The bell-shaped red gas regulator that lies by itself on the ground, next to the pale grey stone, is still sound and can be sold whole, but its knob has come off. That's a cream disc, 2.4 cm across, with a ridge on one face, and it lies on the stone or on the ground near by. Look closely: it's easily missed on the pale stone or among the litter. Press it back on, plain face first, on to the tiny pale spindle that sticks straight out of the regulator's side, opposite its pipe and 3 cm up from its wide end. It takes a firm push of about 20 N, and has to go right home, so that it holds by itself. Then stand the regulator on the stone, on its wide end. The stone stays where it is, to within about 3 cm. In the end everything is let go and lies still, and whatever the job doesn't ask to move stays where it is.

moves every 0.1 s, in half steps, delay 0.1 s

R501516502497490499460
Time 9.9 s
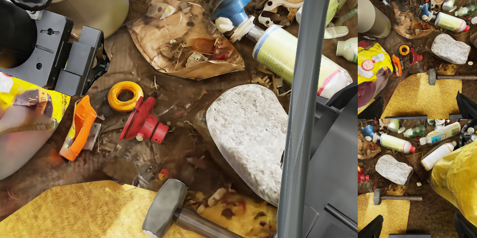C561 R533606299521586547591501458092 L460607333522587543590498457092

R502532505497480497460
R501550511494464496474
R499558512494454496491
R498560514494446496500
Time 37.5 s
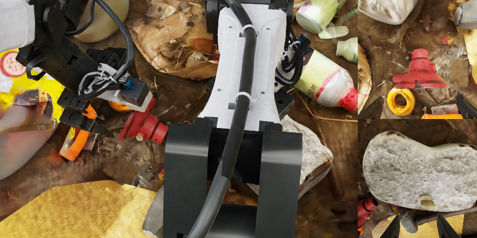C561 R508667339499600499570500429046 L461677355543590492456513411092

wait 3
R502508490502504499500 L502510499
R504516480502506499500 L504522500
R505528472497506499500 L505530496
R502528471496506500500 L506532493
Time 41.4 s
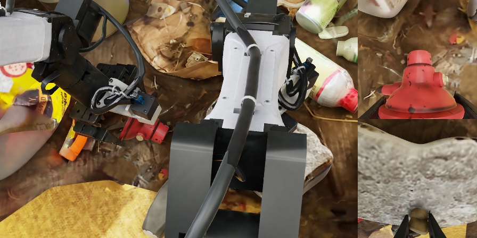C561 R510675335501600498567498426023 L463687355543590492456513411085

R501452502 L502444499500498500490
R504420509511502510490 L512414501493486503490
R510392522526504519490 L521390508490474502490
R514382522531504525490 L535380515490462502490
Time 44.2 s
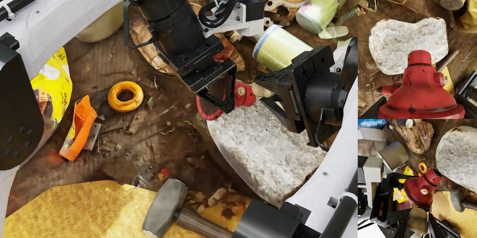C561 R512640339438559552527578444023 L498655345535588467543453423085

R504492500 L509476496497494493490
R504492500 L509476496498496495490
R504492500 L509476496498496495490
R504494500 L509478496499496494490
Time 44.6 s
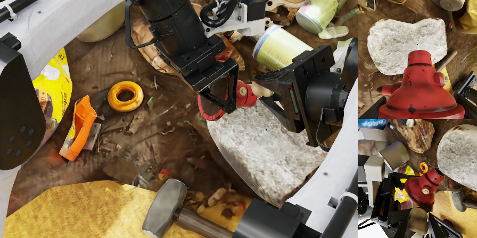C561 R512640339438558553525579444023 L498654345535587466544453424085

R503494501 L507482497499496494490
L505484496
L502486495
L501486497
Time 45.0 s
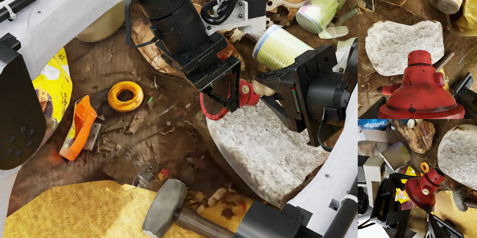C561 R513639339437557553524579443023 L499654345537586465545451425085

L499488498
L499488498
L497488499
L497490499
L497496499
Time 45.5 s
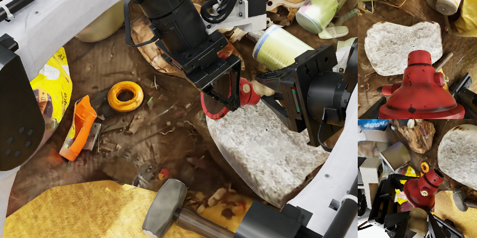C561 R513639339437557553524579443023 L499652344538586466544451425085

hold
L497504499
L497506499
L499506498
L499504498
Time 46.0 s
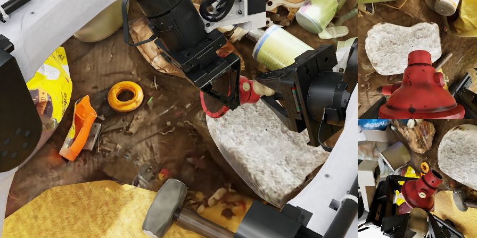C561 R513639339437557553524579443023 L499652344538586466544451425085

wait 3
R498504505
R495510509
R490514511
R484522509
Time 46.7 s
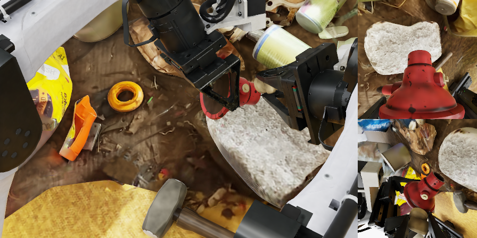C561 R513639340438557555524580445023 L499652344538586466544451425085

R482526504
R478530499493498503490
R477532497493496503490
R477530497493496503490
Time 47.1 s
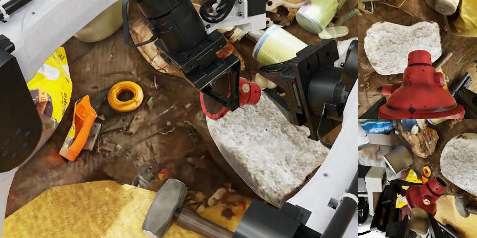C561 R514639342439556556524581446023 L499652344538586466544451425085

R479530497493498503490
R477532497493498503490
R477534497493498503490
R475534498493498503490
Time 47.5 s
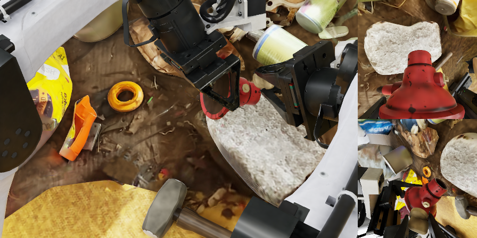C561 R513641343439556557524581446023 L499652344538586466544451425085

R472534497492496501490
R472534497492496501490
R475534498492498501490
R479532497492498501490
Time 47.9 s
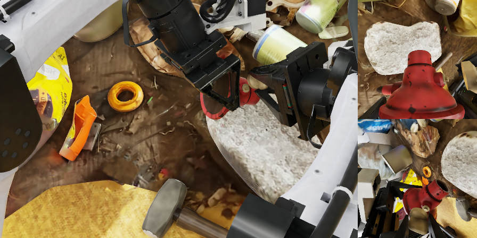C561 R511642344439555556524581447023 L499652344538586466544451425085

R481530493490498502490
R483528492492498501490
R483528492492498501490
R483528492492498501490
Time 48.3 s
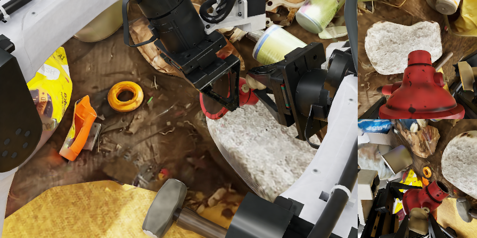C561 R511643344439555557523581446023 L499652344538586466545451425085

R483526492492498501490
R484522494494498501490
R489518496495498498490 L505496498
R492514497 L507494497495500494490
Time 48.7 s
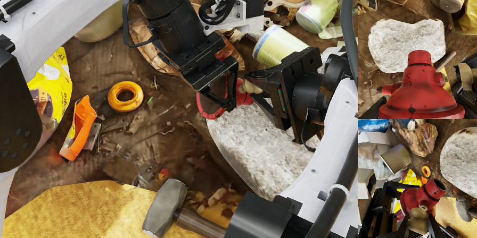C561 R510644343438555556523581445023 L498653345535588468546454424085

R495512498 L509492496495500494490
R497512497 L511492495495500494490
R499510498 L513492494497502493490
R504504500 L509494496
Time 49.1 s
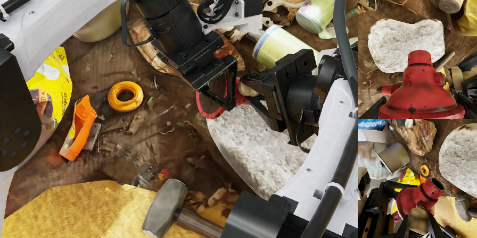C561 R508646343438557554524580445023 L498652344537587466546451425085

R504504500 L504498500
R504502500 L504498500
R503502501
hold
R503502501
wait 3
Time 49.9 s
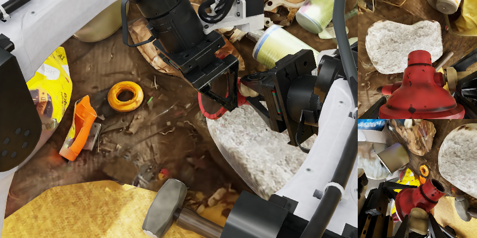C561 R508646343438557554524579444023 L498652344537586466545451425085

hold
hold
hold
R505498498498500501514
R507494497498500501514
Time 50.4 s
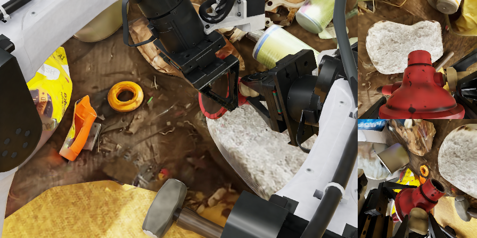C561 R509646343438557554524579444024 L499652344537587467544452425085

R518478492505500502540 L502500499493496494490
R524462494513500500540 L493508503490494493490
R522456499518498501540 L487512506491492495490
R517448503528498503522 L482516508485488491490
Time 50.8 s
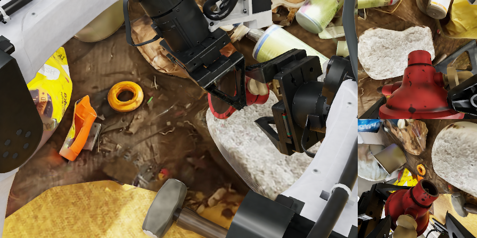C561 R510647341439559553523577440077 L502649343543582464540446426085

R514444507537498503508 L476520506476486487490
R511450504541498508500 L470520507472482482490
R505458496540498510500 L468520508471480480490
R501462493540496510500 L470516502469480479490
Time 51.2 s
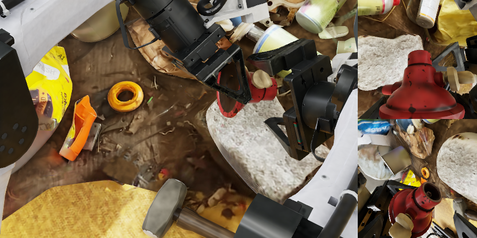C561 R513646342439553559522583449091 L504650343556571457535433435085

R499462492539494513500 L473506499470482477490
R499464492539494513500 L476500500470480477490
R499466492540494515500 L476498500469480475490
R496466491536494517500 L476498500469480475490
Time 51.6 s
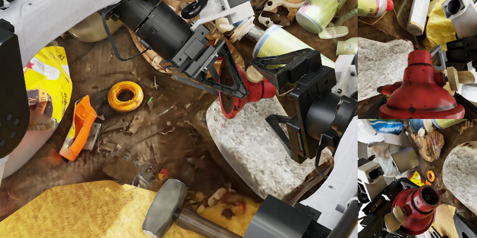C561 R513647343437540566520591464091 L504651343570553452527418449085

R497468488531492521500 L476496500467480476490
R496468491527492521500 L474494501469480479490
R495470494524492520500 L476496500470482483490
R493476490513494518500 L475500498479486492490
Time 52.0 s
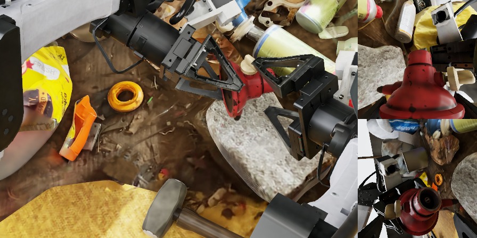C561 R513646344434527570518596481091 L504650344581533452515408463085

R493484485504494518500 L474502496485490500490
R499484487504496514500 L475504498490492507490
R500484491506496508500 L473508499495494509490
R502486490503496507500 L473512499496494511490
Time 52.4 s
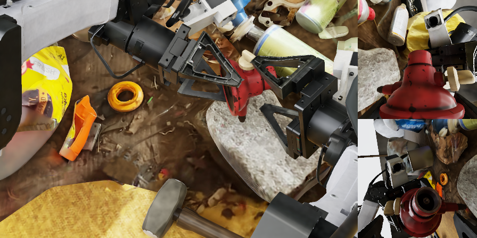C561 R513645344432522570514598483091 L504649343584524452510405469085

R502486490503496507500 L474512501498494510490
R504486494506498504500 L478512501498494510490
R503488497507498501500 L485514500498496510490
R500492496 L493514499500500509490
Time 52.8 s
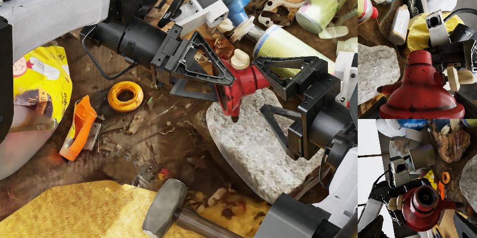C561 R513644343431519570511598484091 L502649343585525454512405471085

R498496496 L497510499
L498508501
hold
hold
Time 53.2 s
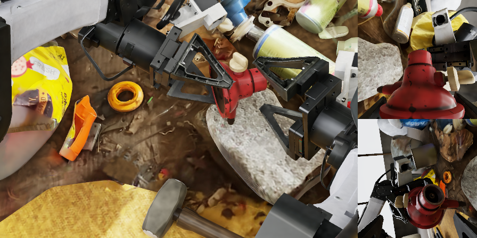C561 R513643342430518569510598485091 L501650343584528454515406471085

hold
hold
hold
hold
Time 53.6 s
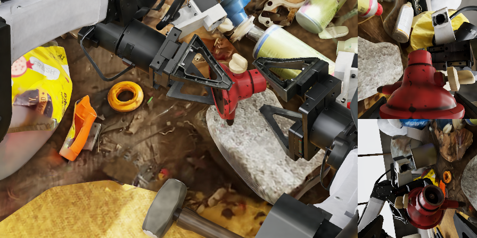C561 R513644342430518569510598485091 L501650343584528454515406470085

hold
R489500509
R480504518498502496500
R481506515
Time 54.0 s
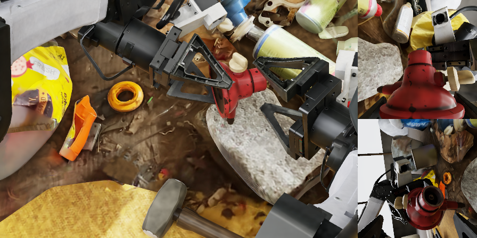C561 R513644343431517570511598487091 L501650343584528454515406470085

R477508517493502499500
R478506519
R476506520
R478508519
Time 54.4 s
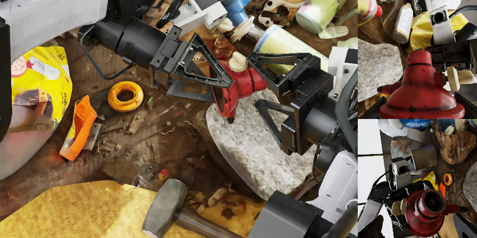C561 R511644345431518570511598486091 L501650344584528454515406470085

R483508516
R483510516
R481512517
R481514517
